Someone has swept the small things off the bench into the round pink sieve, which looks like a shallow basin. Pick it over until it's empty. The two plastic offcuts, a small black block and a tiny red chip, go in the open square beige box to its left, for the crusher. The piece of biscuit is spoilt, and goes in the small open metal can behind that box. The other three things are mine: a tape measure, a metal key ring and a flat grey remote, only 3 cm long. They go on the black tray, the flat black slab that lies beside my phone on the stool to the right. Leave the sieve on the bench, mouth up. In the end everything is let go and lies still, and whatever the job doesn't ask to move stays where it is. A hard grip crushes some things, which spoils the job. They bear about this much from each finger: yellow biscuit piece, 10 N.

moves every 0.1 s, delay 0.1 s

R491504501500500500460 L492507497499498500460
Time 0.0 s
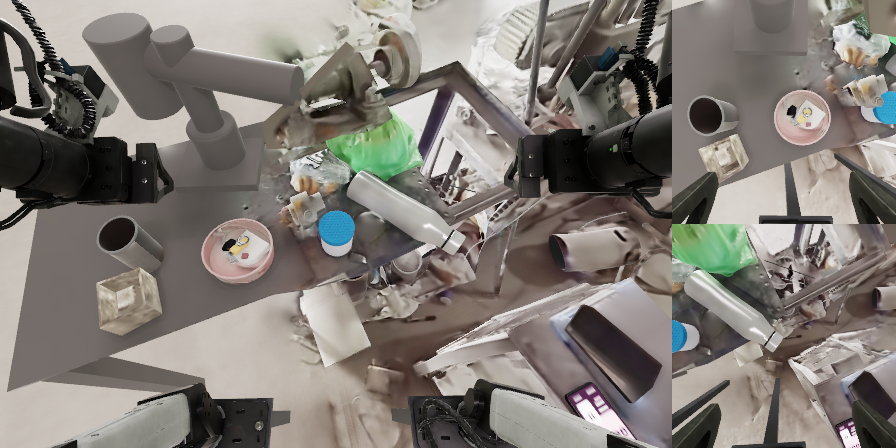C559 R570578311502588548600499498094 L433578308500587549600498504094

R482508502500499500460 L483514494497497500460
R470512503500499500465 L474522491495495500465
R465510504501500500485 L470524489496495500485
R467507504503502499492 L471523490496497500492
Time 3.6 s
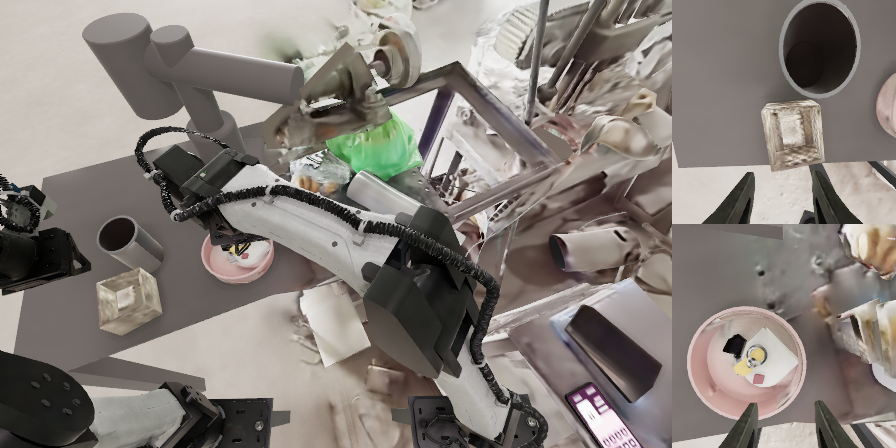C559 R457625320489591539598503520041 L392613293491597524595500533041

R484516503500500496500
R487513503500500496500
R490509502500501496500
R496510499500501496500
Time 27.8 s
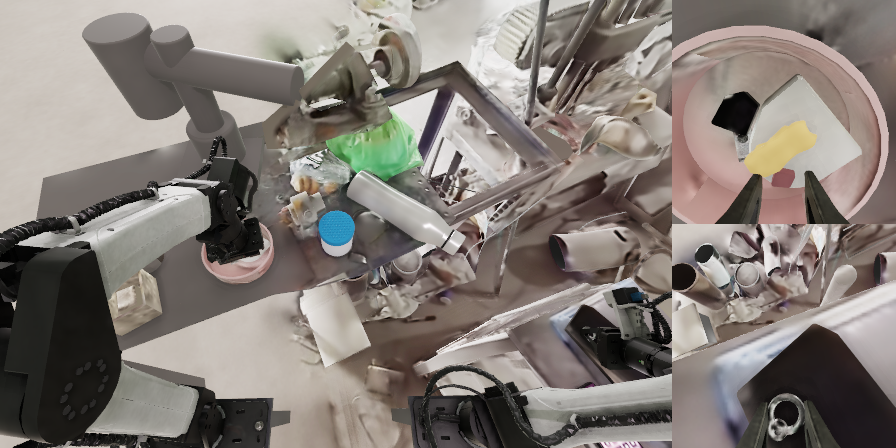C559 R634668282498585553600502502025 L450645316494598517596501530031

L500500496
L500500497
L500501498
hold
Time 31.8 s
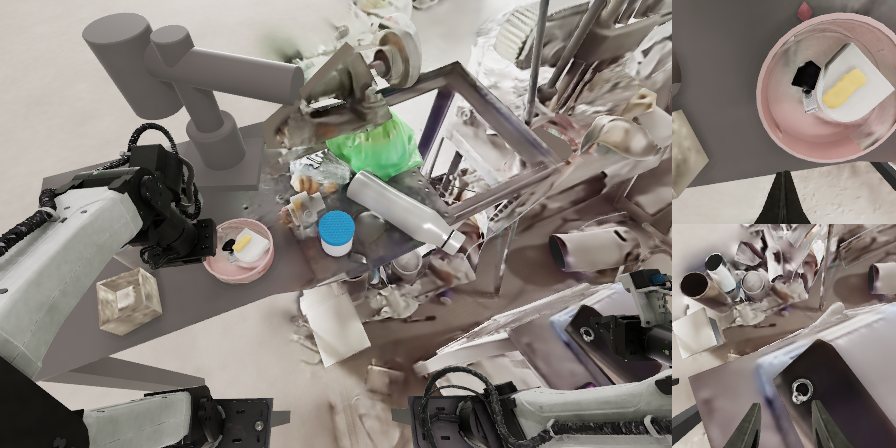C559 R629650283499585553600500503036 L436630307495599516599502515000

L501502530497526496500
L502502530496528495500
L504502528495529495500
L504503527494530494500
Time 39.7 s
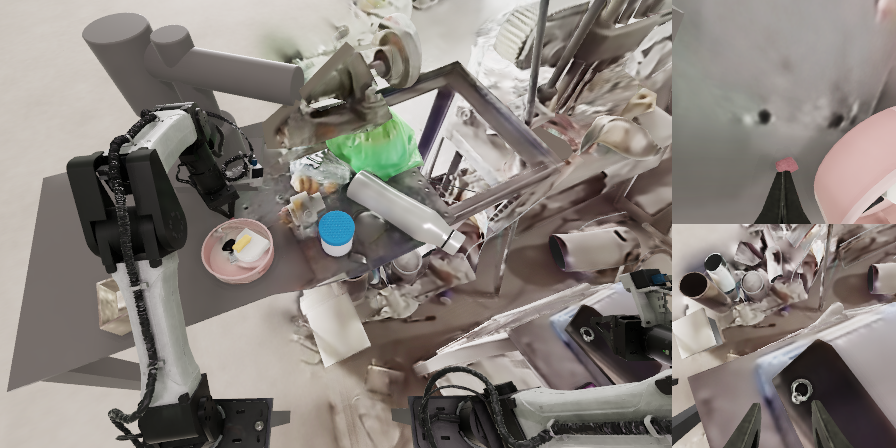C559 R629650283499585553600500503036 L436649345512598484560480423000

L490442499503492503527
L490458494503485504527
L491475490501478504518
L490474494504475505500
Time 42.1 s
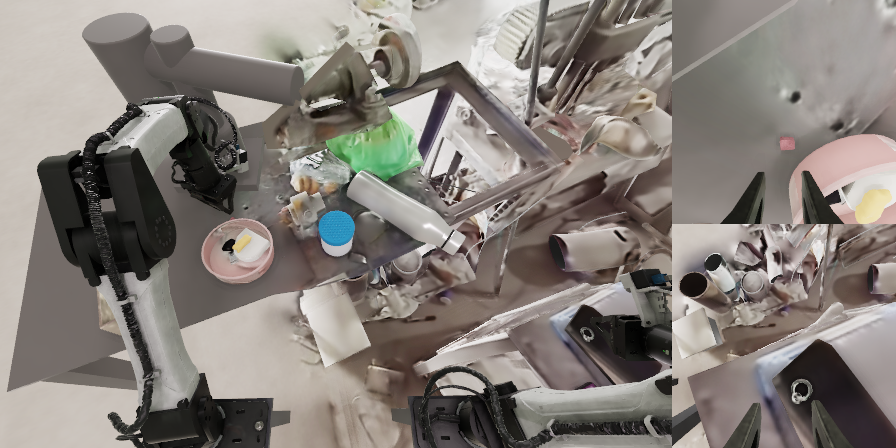C559 R629650283499585553600500503036 L434643345508599494590490457026

L496496502
L498500501
hold
hold
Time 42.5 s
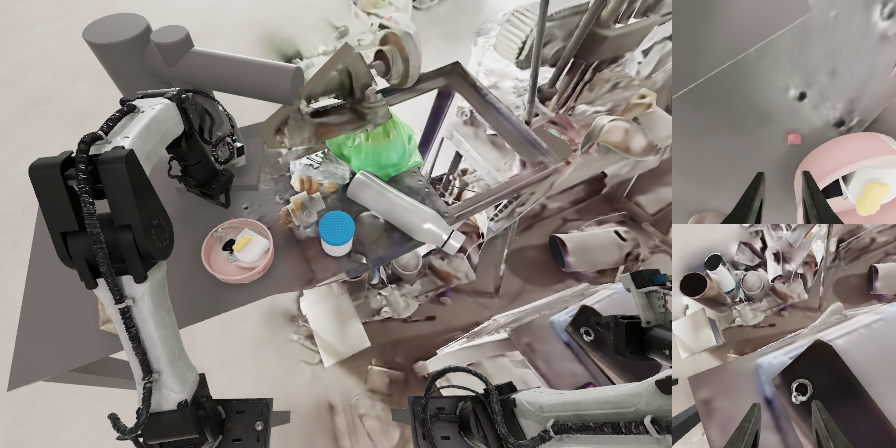C559 R629650283499585553600500503036 L434640346506600497590493457026

hold
L503501497494497503495
L506501494487495507495
L508506491484494508500
L511521483479495507500
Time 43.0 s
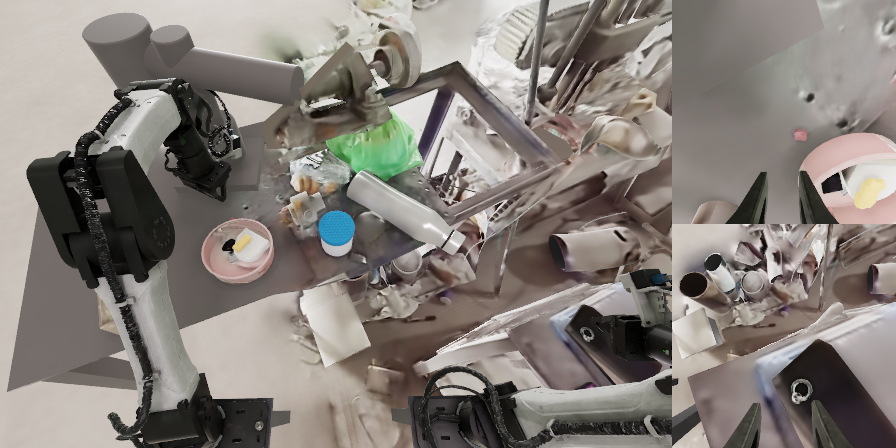C559 R629650283499585553600500503036 L432636349502600499592498461022

L511538475478497504500
L508541478482498503500
L505538482487499502500
L505532484489500501500
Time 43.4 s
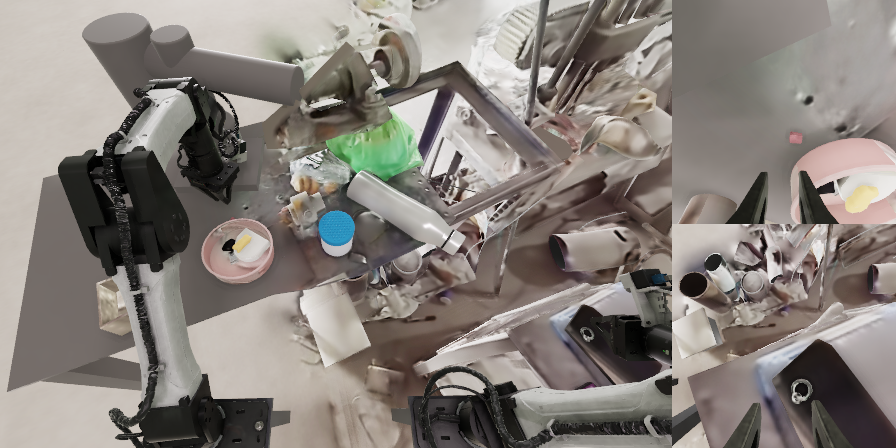C559 R629650283499585553600500503036 L434640347498599489594498465022

L505533488491501500500
L505531492492502500500
L505533492492502500500
L506533491492502500500
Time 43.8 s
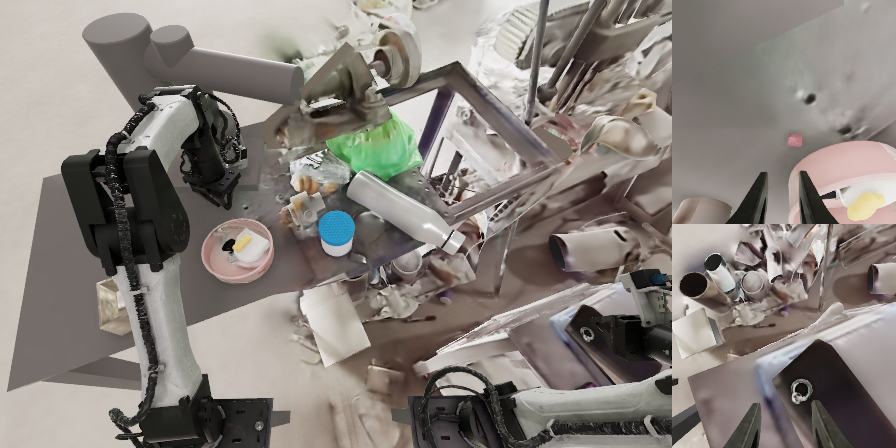C559 R629650283499585553600500503036 L434643346498599487594497466022

L506534490492502500500
L506535489492502500500
L505533489492502500500
L505530490492502500500
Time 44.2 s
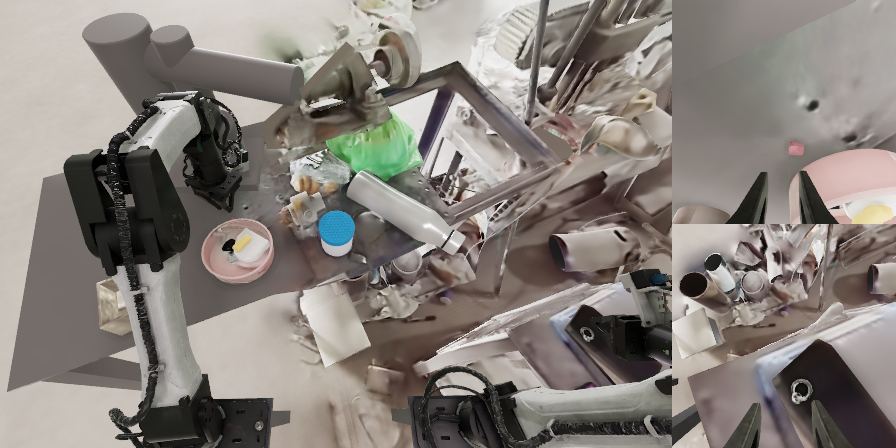C559 R629650283499585553600500503036 L434646346498599487594497466022

L505526490492502500500
L506525490492502500500
L506525489492502500500
L506525489492502500500
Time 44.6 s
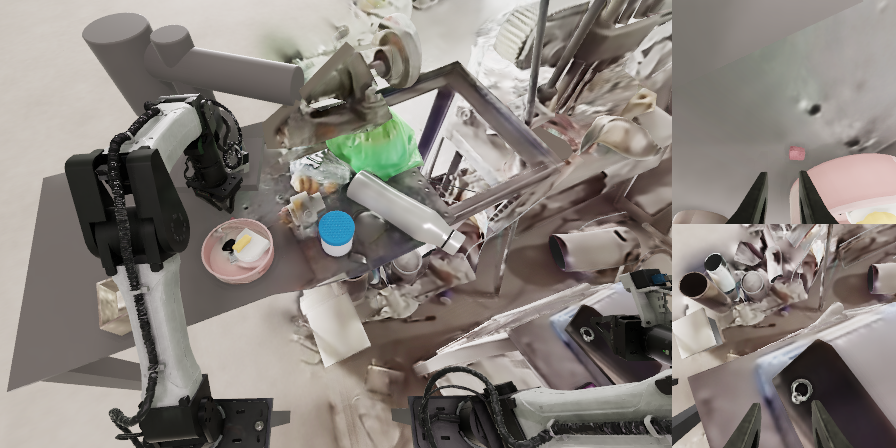C559 R629650283499585553600500503036 L434646346498599488594498466022

L506525489491502500500
L505521491493502500500
L504513493495501500500
L502503496
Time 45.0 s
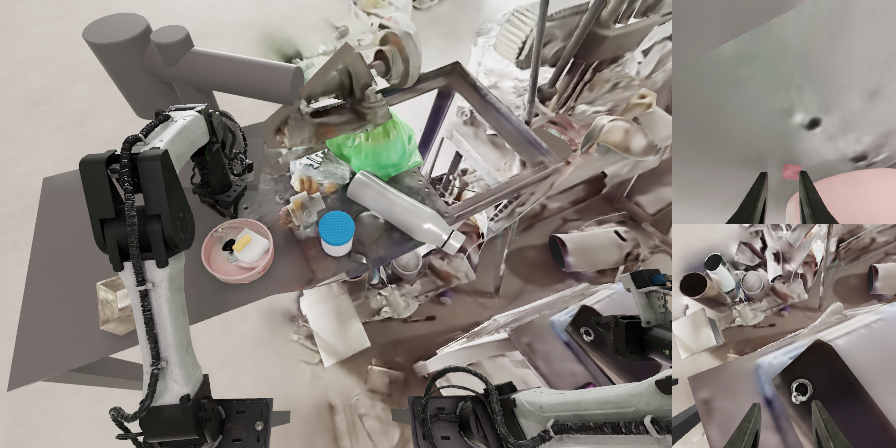C559 R629650283499585553600500503036 L435652344498598482594496465022

L501501497
L501501497
L501501497
L501501497
L501501497
L501501497
L501501497
L501501497
L501501497
L501501497
L501499498
L502496498
L503497497
L504497496
L503499496
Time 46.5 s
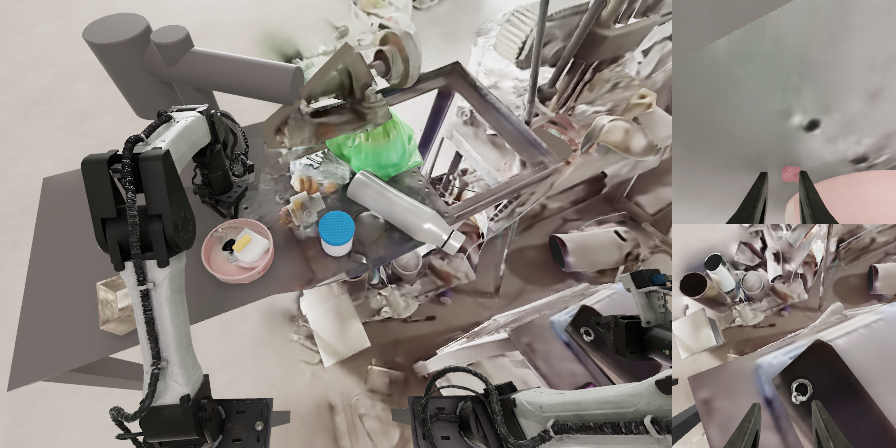C559 R629650283499585553600500503036 L435652344497598482593496465022

L503501496
L503502496
L503503497
L503503498
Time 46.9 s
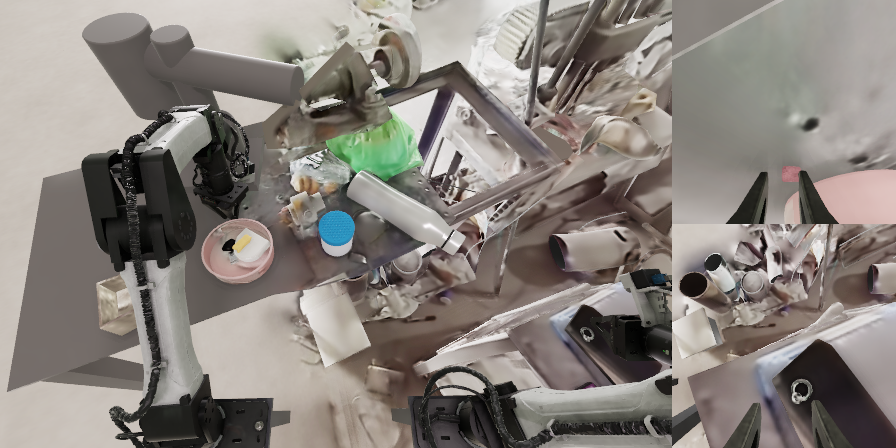C559 R629650283499585553600500503036 L435652344497598482593496465022

L503503498
L503503498
L503503498
L503503498
L503503498
L503503498
L503503498
L502503498
L503503498
L502503498
L502503498
L503503498
L503500498
L503496498
L503495498
L503493498
L503493498
L503494498
L502494498
L502494498
L502494499
L502494499
L502494500
L501494502
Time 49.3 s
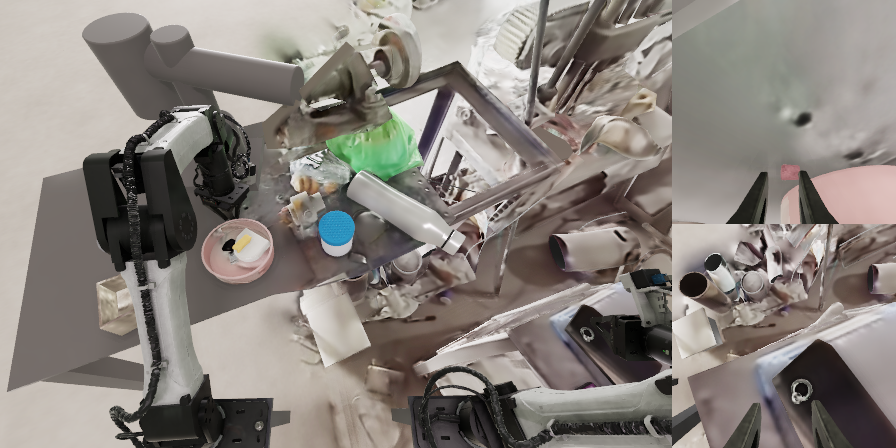C559 R629650283499585553600500503036 L436652342497598479593496464022

L500495504
L499495505
L499496505
L500496505
L499496505
L499496505
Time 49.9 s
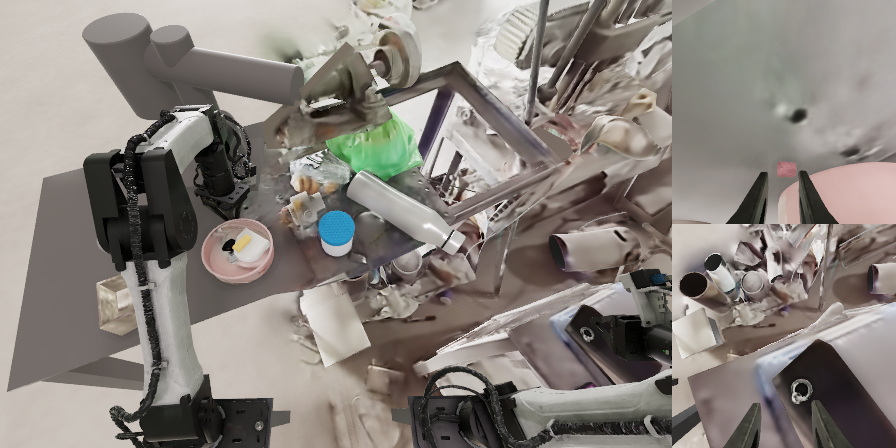C559 R629650283499585553600500503036 L436652342497598479593495464022

L499497503
L499498502
hold
hold
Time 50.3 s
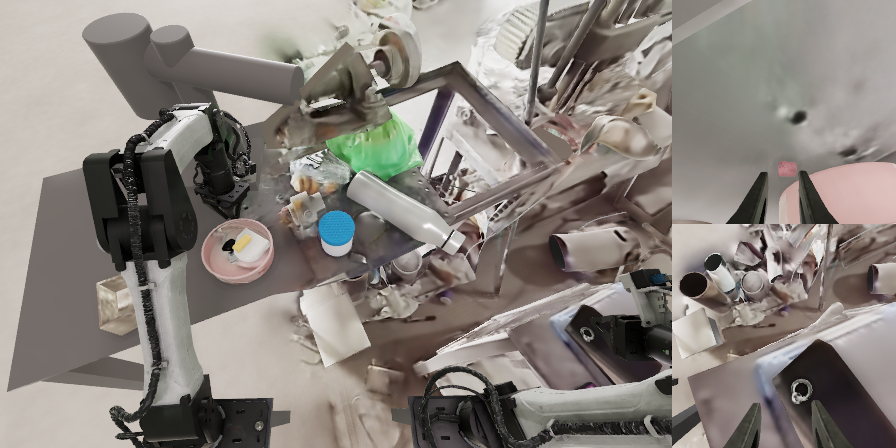C559 R629650283499585553600500503036 L436651343497598480593495464022

L499494501
L499490501
L501490500503504497485
L502492497504508493485
L503495494506511490487
L502496495509513489500
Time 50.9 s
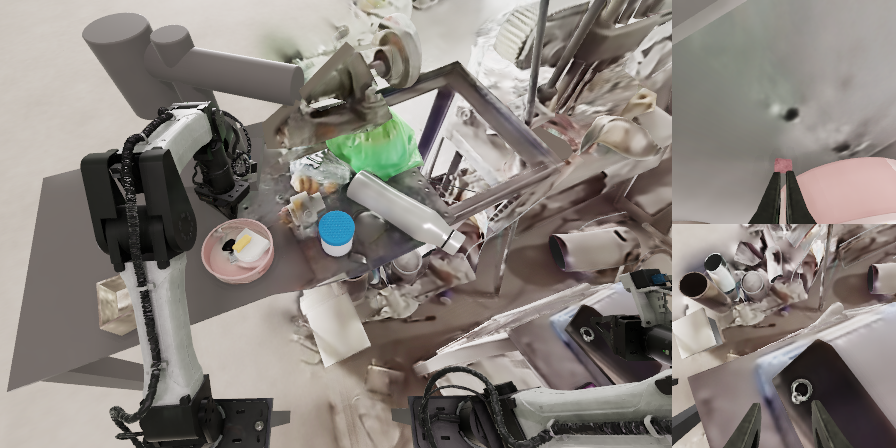C559 R629650283499585553600500503036 L437650342500598480592492462002

L500499501509510492500
L500502506508508495500
L501503507506505497500
L500505504505504498500
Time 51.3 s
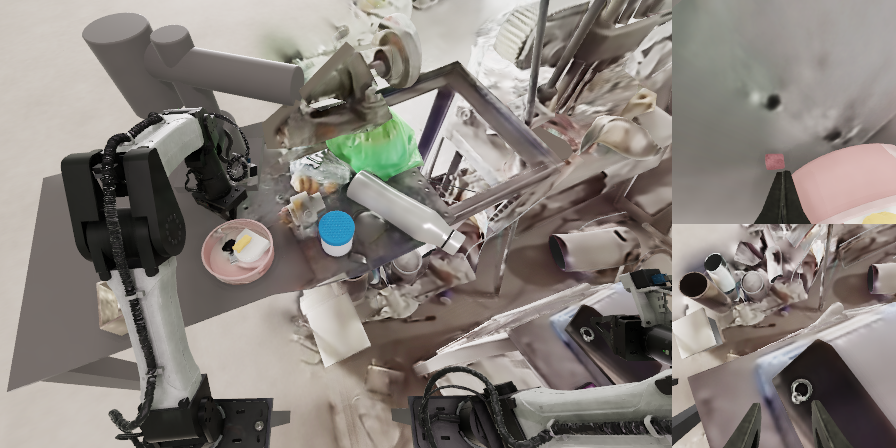C559 R629650283499585553600500503036 L438651341506599484588488455000

L499506503504503499500
L499506503503503499500
L499505503503502499500
L499505503503502499500
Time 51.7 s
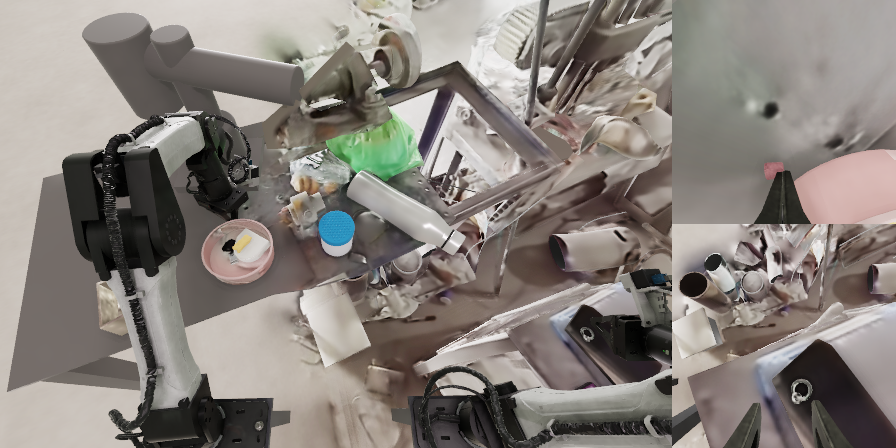C559 R629650283499585553600500503036 L438652341506599485588487454000

L499505503503502499500
L499505503503502499500
L499505503503502499500
L499505503503502499500
L499505503503501499500
L499505503
L499505503
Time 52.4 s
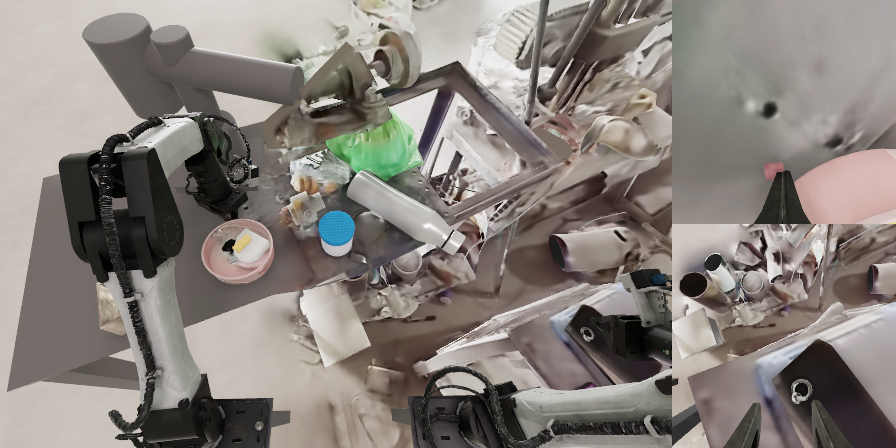C559 R629650283499585553600500503036 L438652341507599487587487453000

L499504502
L499504501
L499504501
L499504501
L499504501
L499504501
L499504501
L499504501
L499504501
L499504501
L497504504
L495504507
L494504510
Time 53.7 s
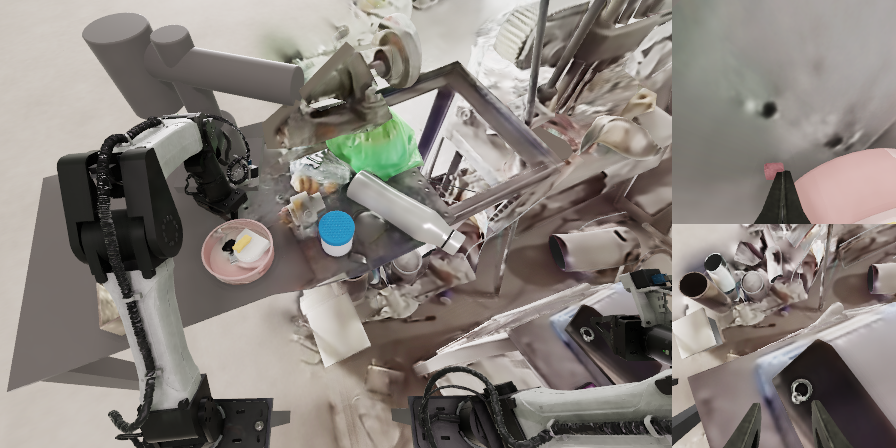C559 R629650283499585553600500503036 L438652341508599487587487452000

L492504513
L491505512
L491505509497500501500
L492505506496500501500
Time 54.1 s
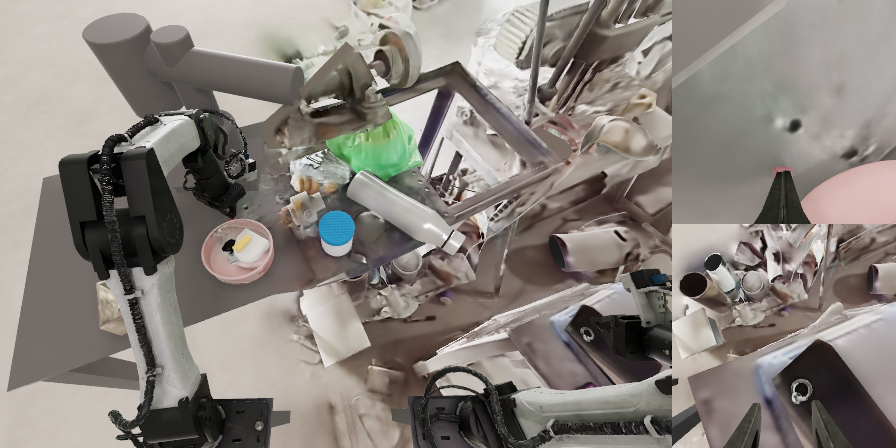C559 R629650283499585553600500503036 L436652346508599492587489451000

L492505503495500501500
L492505500493500501500
L492504499493500501500
L492504499493500501500
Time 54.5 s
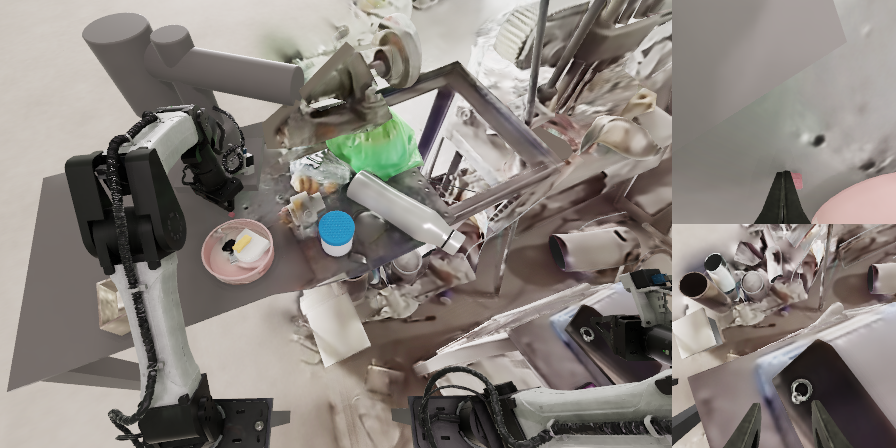C559 R629650283499585553600500503036 L434652351508600495587491451000

L492505497492500501500
L494497494492499501500
L496489490492499501500
L498483486495498503517
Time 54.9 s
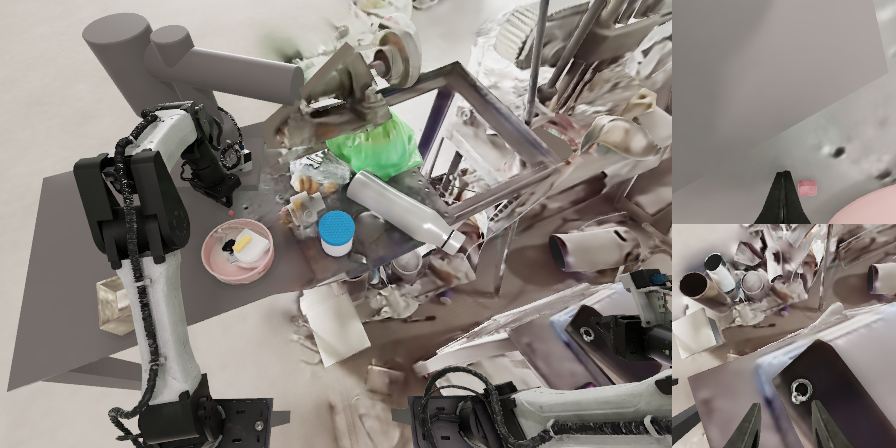C559 R629650283499585553600500503036 L432652354508600495587491451000

L499482485499496505517
L499483484502494507530
L499477490508492509518
L496478499508493509510
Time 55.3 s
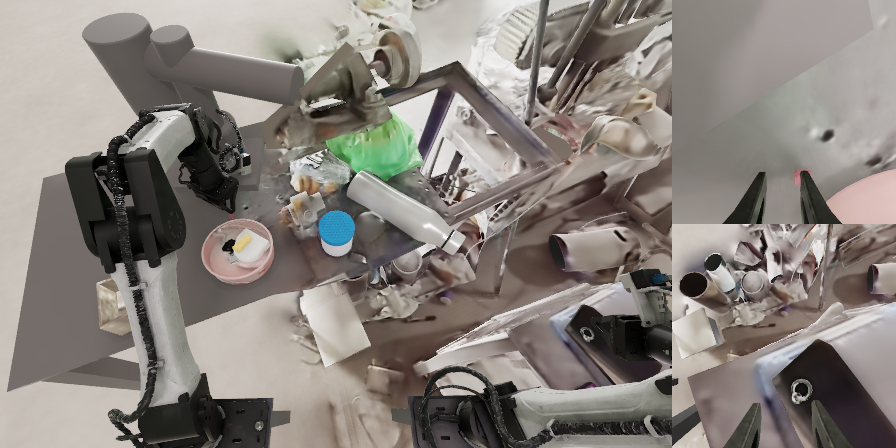C559 R629650283499585553600500503036 L432652349507599493588490453029

L497481505507495507500
L499484507505497506500
L500486502502498505500
L500486499501498505500
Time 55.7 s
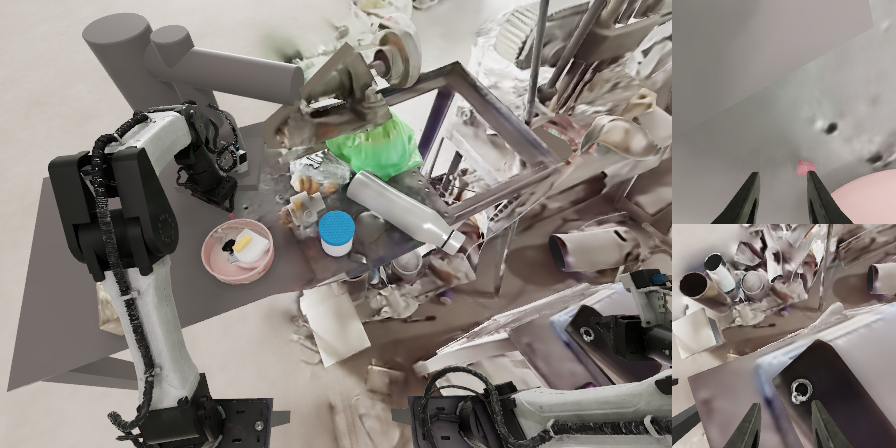C559 R629650283499585553600500503036 L431650350504600499590496456034

L501486498501498505500
L501487498500499504500
L501489498
L499495497
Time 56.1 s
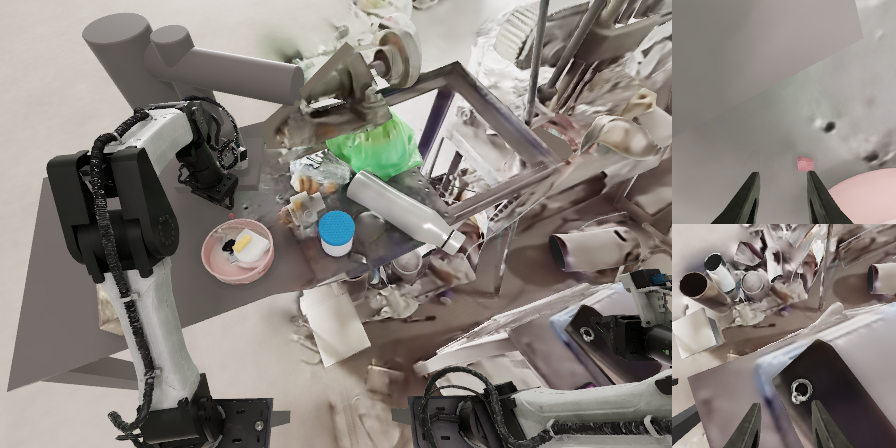C559 R629650283499585553600500503036 L432647351501600501590500457034

L499498497
L499498499
L499498501
L500498502
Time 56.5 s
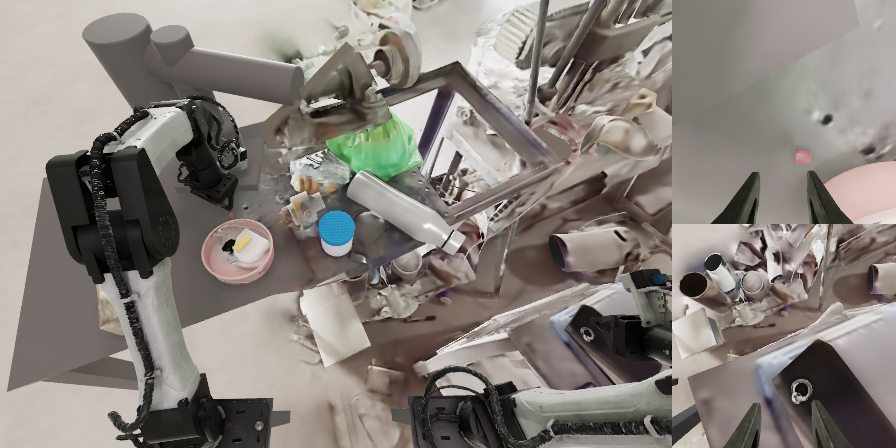C559 R629650283499585553600500503036 L432647349500600499590500457034

hold
hold
L500503499
L500503500
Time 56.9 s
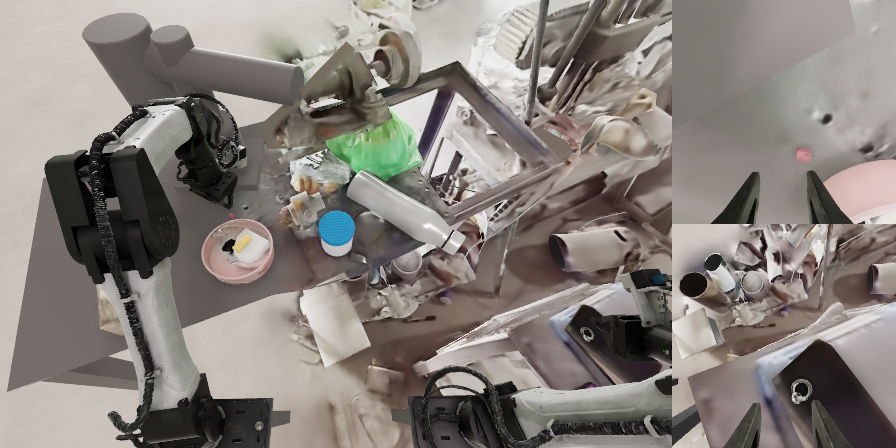C559 R629650283499585553600500503036 L432646350500600500590500457034

L500502500
L500502500
L500502500
L503502496498499500495
L506502492497497501495
L509504489495496502500
L512506486493495503500
L509511486494496502500
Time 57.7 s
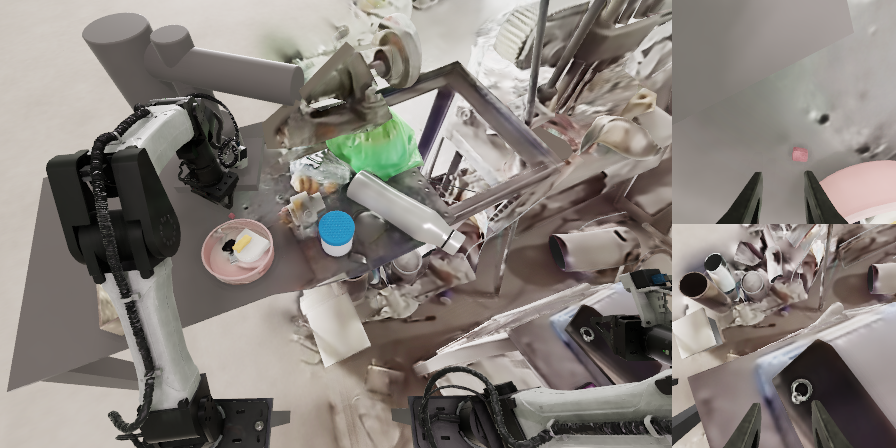C559 R629650283499585553600500503036 L433646349499600499591500459030

L505515489495497502500
L501515490496498501500
L500515494497498501500
L500516496
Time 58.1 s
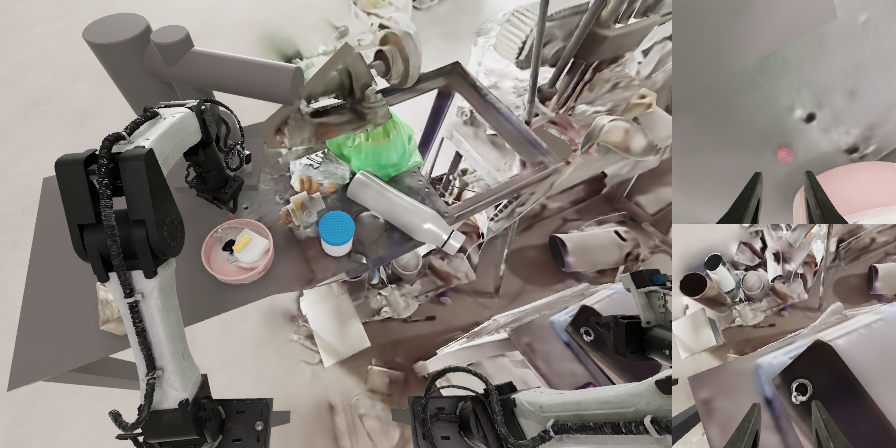C559 R629650283499585553600500503036 L435647347499600495592499461030

L500516498
L500518498
L500519498
L500520498
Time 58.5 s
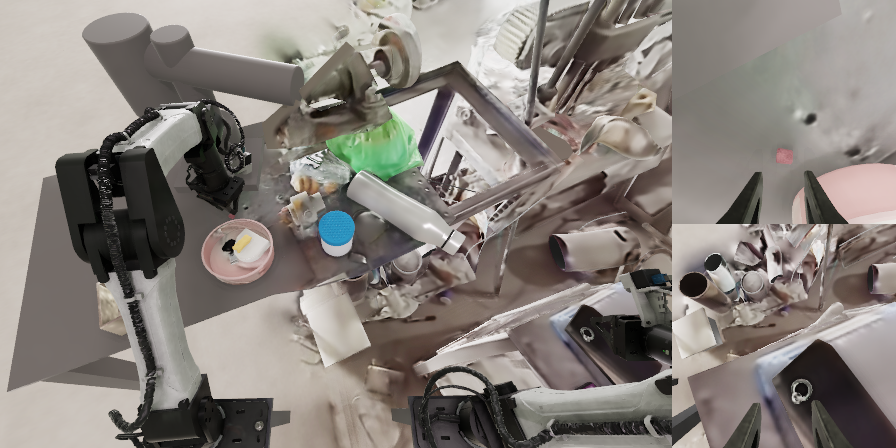C559 R629650283499585553600500503036 L435648347499600495592499462030

L500520498
L500518498
L500518497
L500517497
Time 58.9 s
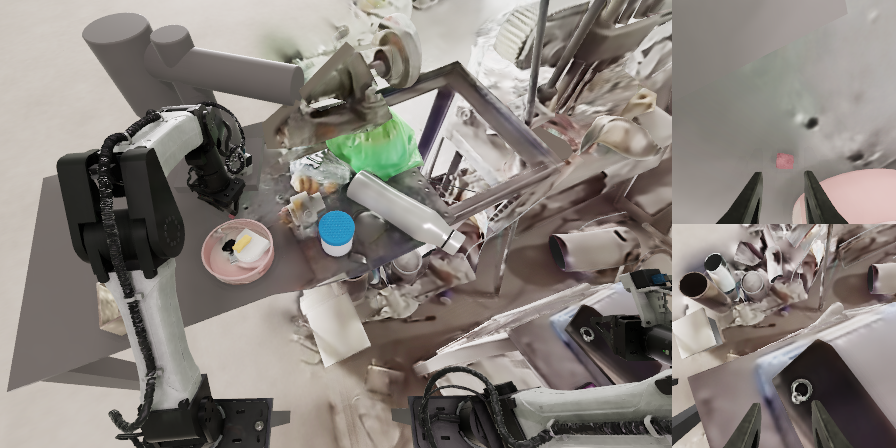C559 R629650283499585553600500503036 L435649347498600495592500462030

L500516497
L500516497
L500516497
L500514497
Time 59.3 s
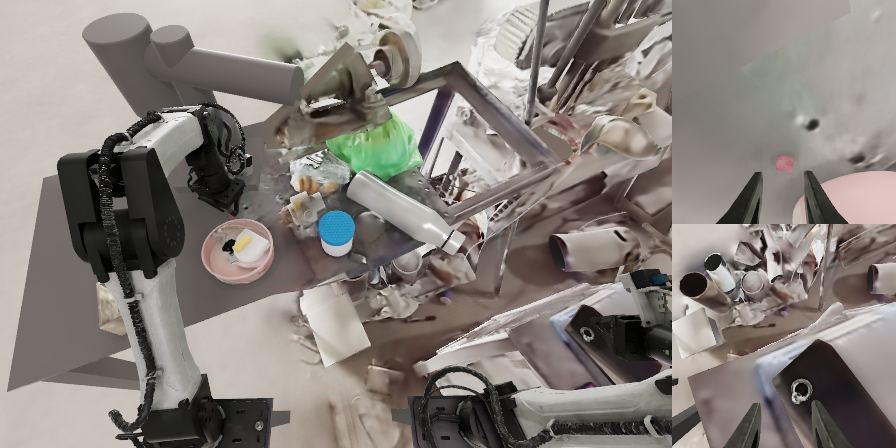C559 R629650283499585553600500503036 L435650347498600495593500462030

L500512498
L500508499
L500503500
hold
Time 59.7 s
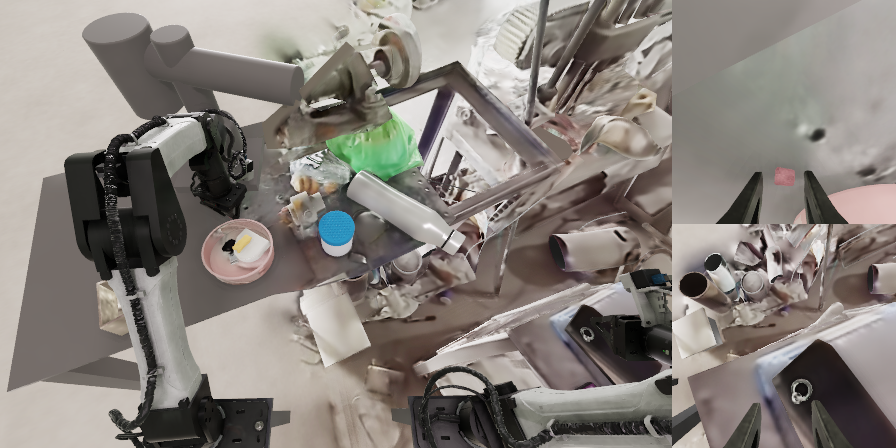C559 R629650283499585553600500503036 L435653346498600493593499463030

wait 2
L501500500
L501501500
L501501500500500500480
L500501500500500500480
L501501500500500500489
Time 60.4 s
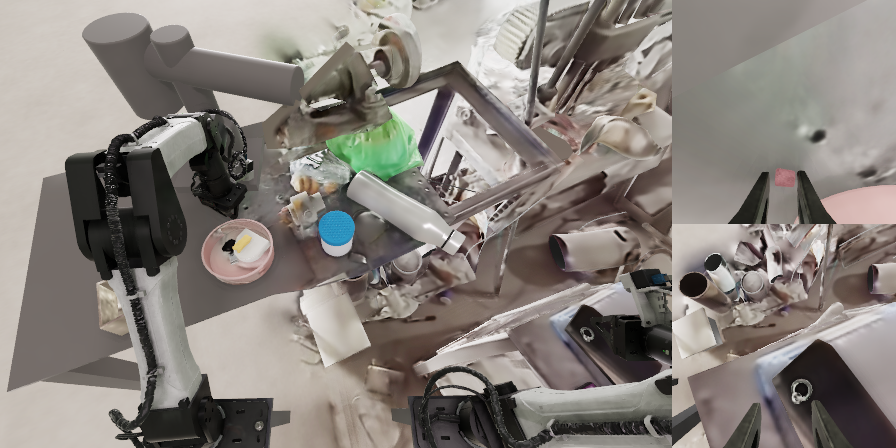C559 R629650283499585553600500503036 L435653346498600494593500462016

hold
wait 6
L500490500
L500479500
L500461501
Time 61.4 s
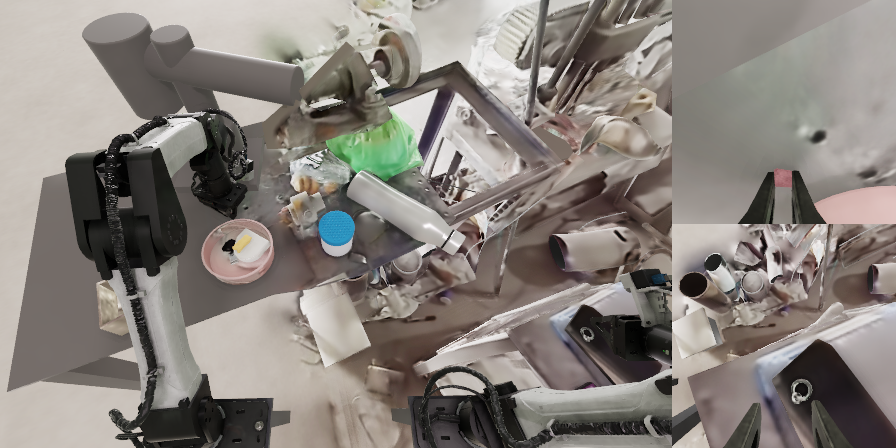C559 R629650283499585553600500503036 L435653346497600493593500463012

L500444501
L490437489500502500500
L480438471498503500500
L473447456497506500500
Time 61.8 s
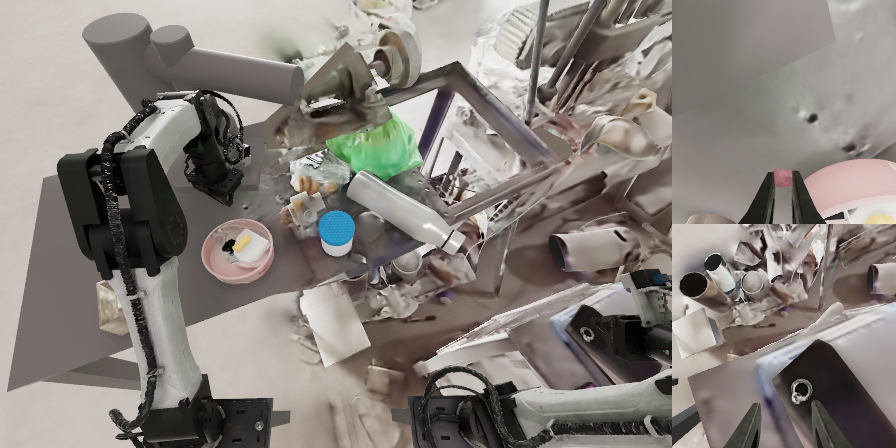C559 R629650283499585553600500503036 L435643348497600495592501462012

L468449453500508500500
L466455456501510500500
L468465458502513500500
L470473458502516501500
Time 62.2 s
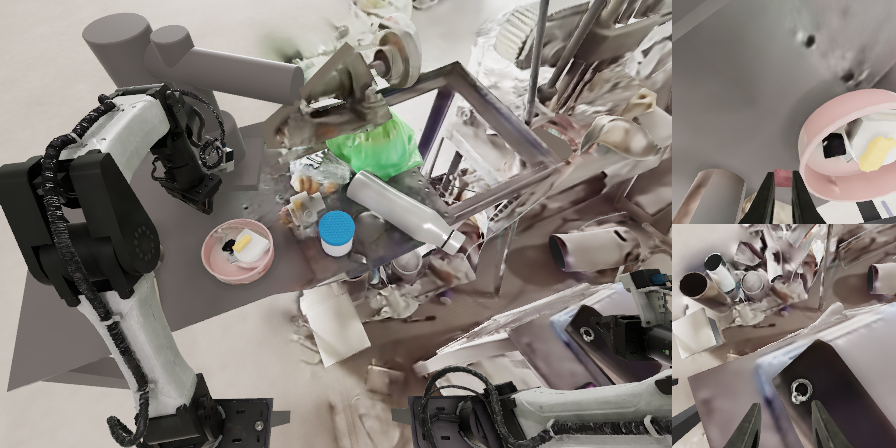C559 R629650283499585553600500503036 L428634336498600492590498456011

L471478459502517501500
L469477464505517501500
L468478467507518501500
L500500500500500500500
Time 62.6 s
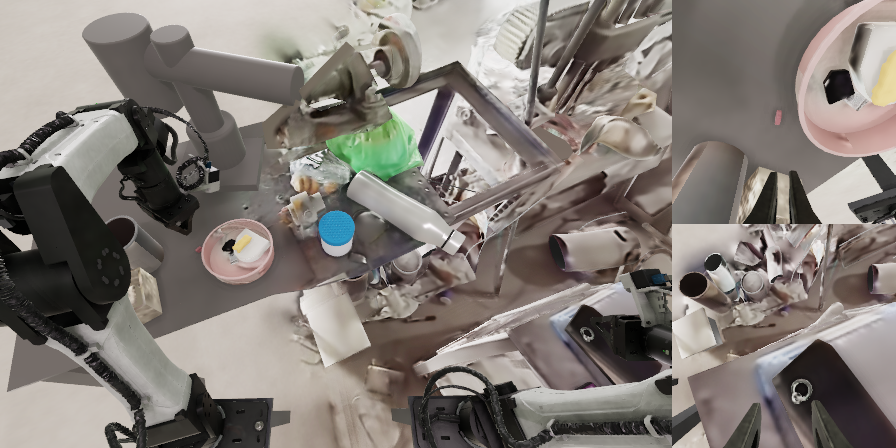C559 R629650283499585553600500503036 L421632322499599489583495445009

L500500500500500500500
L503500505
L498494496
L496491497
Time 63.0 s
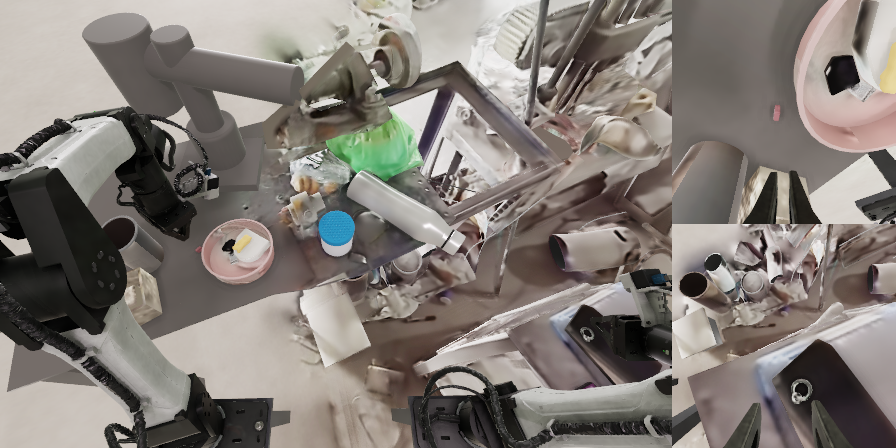C559 R629650283499585553600500503036 L421634321498599487582494443009

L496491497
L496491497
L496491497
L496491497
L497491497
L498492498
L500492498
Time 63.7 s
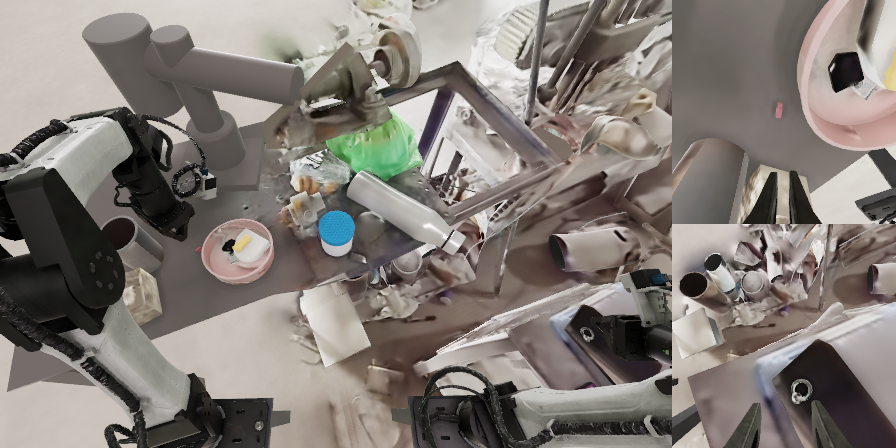C559 R629650283499585553600500503036 L419634321498599488583495444009

L501494498
L501497498
L501499498
hold
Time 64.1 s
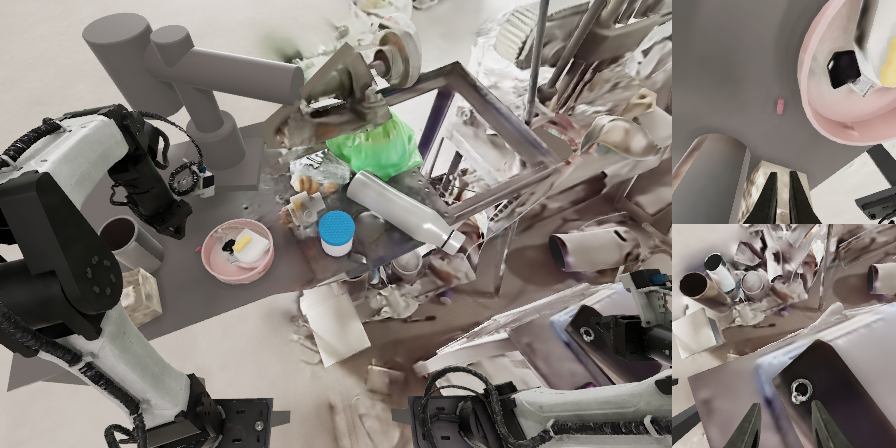C559 R629650283499585553600500503036 L419632320498599489583496444009

hold
hold
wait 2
L501510504501502493509
L502520507502504486509
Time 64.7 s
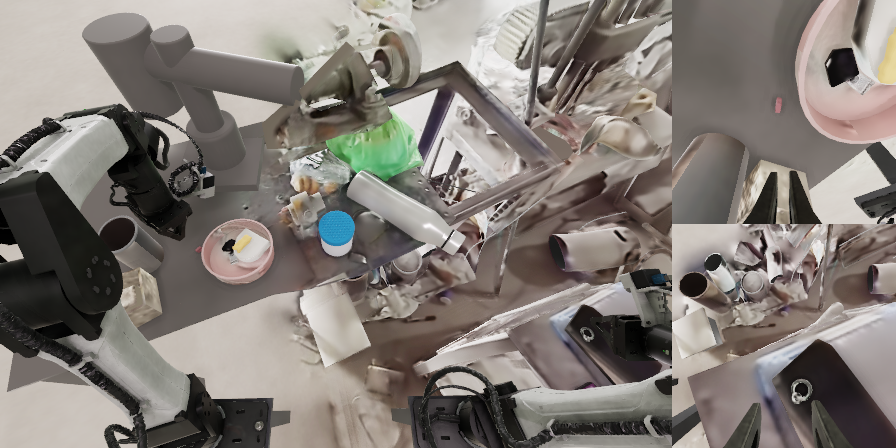C559 R629650283499585553600500503036 L420632320498599489582495443010

L503520507502504487505
L504527509502504488500
L507532509501505489500
L508535509500504489500
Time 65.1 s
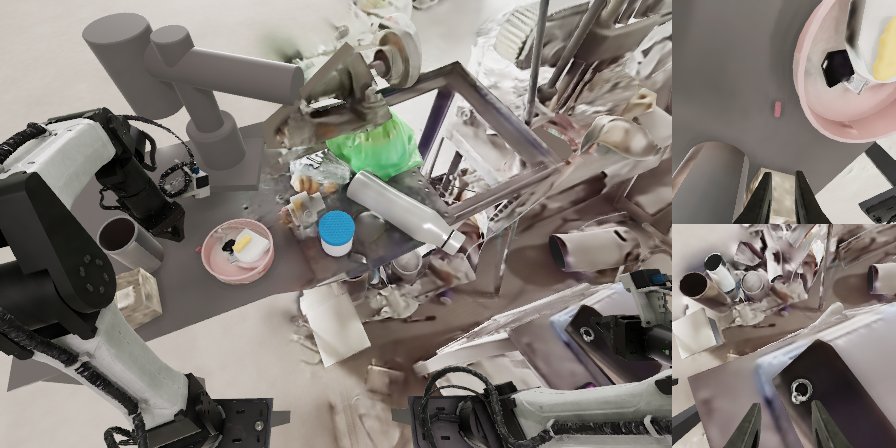C559 R629650283499585553600500503036 L419634320508599492580489441017

L505534509500503491500
L504527508501502493500
L504524507501502495500
L504524506500501496500
